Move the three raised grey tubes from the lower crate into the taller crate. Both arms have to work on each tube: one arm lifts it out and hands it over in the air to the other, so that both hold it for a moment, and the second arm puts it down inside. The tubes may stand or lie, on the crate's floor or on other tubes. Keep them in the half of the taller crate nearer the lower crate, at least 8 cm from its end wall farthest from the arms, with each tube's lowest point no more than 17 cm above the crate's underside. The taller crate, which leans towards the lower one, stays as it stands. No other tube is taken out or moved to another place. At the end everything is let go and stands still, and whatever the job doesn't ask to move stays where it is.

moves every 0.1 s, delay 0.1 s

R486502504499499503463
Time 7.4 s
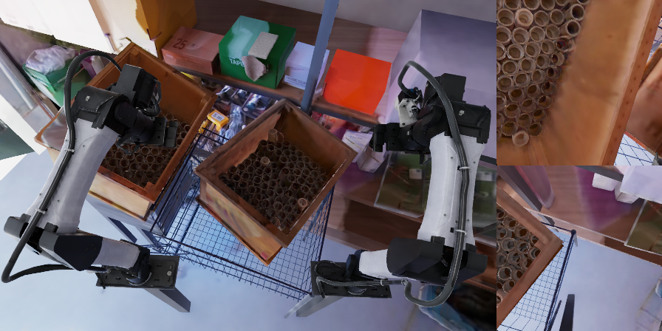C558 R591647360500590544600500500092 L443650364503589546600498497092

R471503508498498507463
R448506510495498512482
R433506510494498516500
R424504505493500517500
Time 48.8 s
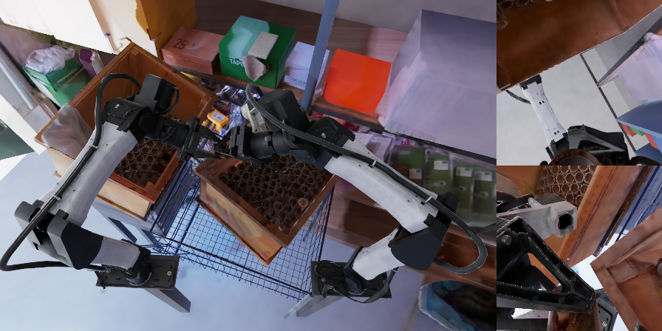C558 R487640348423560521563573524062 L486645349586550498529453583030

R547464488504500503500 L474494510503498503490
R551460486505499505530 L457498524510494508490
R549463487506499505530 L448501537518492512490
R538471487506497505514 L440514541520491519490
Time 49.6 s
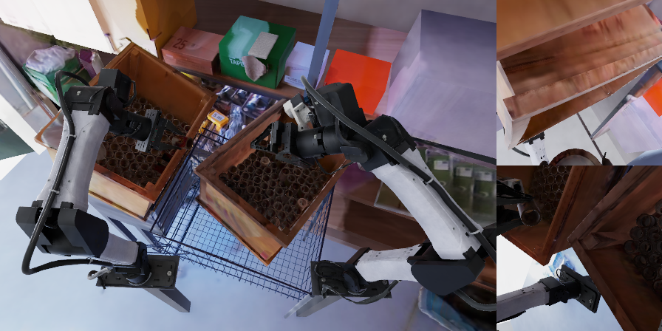C558 R510632343423560522564573523091 L455651361568570521525451583030

R505491495502498502500 L425531519505495532490
R504491496502499502500 L436546517497496531490
R504491496503499502500 L447559517489496530490
R504491496502499502500 L458573513482495528490
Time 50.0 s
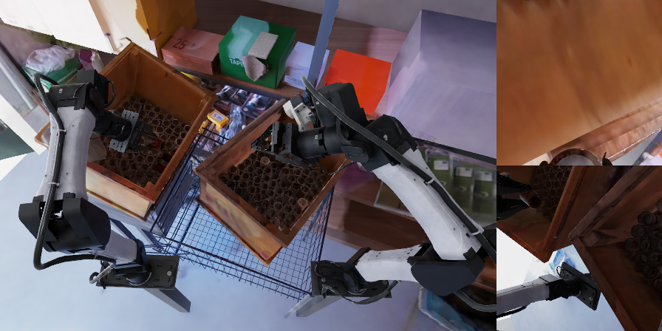C558 R510632342423560521564573523091 L435661366543586527532457584030

R503492497 L462581510479493528490
R501494499 L466576503480492528490
R500496500 L470569499482492527490
R500497500 L473555496485493524490
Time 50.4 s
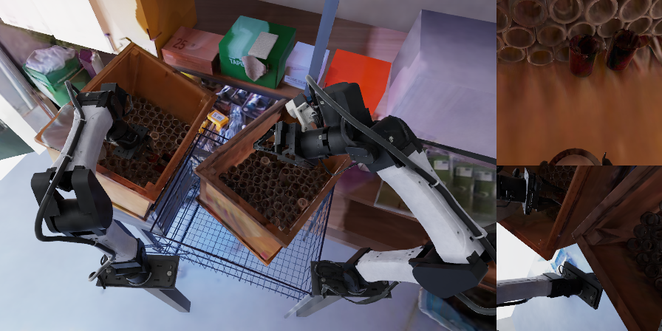C558 R511631341422559521563574525091 L425684369520597511536482592030

L475545495488494521490
L481528496492496515490
L486516497495497510490
L490509498497498506490
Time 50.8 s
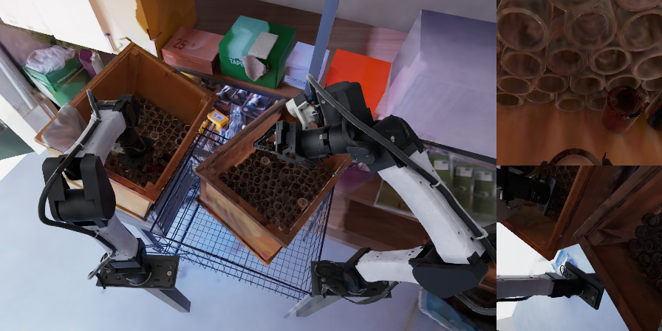C558 R511630341422558522562574525091 L420696368504600501533498594030

L493508499497499504490
L494508499497499503490
L495508499497500503490
L496507499498500503490
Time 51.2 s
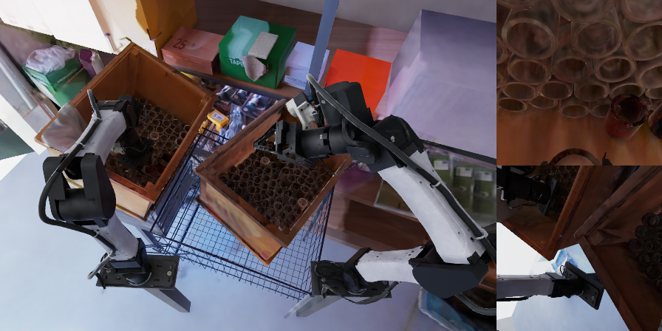C558 R511630341422558522562574525091 L419696368501600500532499595030

L497505499
L498502499
hold
hold
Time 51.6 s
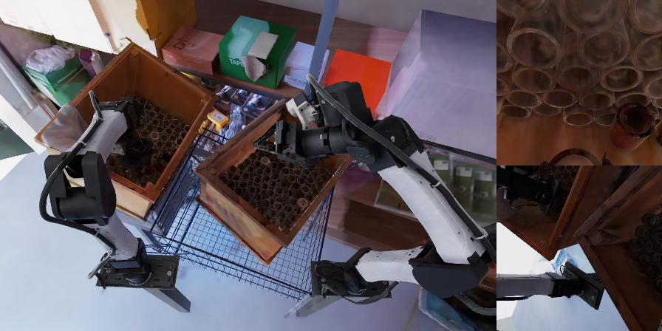C558 R511630341422558522562574525091 L418697367499600499532501595030

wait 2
L501509500
L502518500
L503524499
L503525498
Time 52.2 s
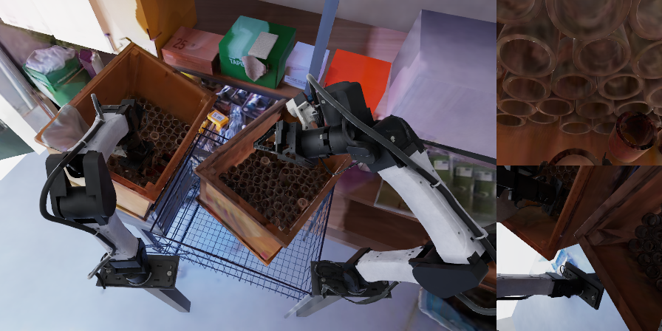C558 R511630341422558522562574525091 L418701368499600500533501595030

L502522498
L502519498
L502514499
L502511499
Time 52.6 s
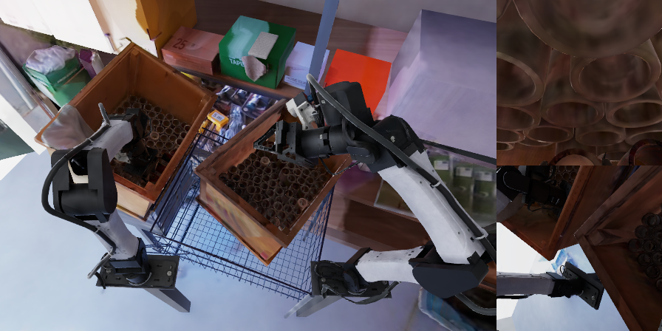C558 R511630341422558522562574525091 L418709367499600499533501595030

L502507500
L501505500
L501504500
L501503499
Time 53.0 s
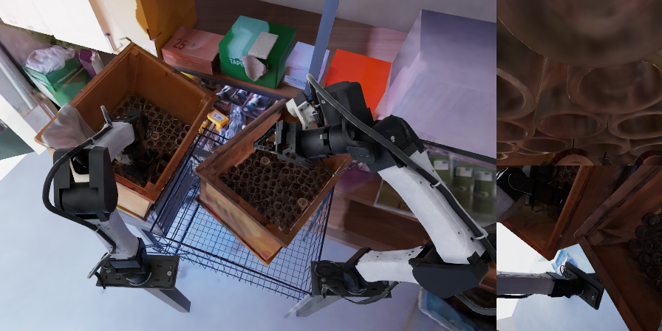C558 R511630341422558522562574525091 L419711367499600499533501594030

L501503499
L501503499
L501503499
L501503499
L501503499
L501503499
L501503499
L501503499
L501503499
L501503499
L501503499
L500503499499499499516
L500502499499499499516
L500500499499499500514
L500497499
L500492500
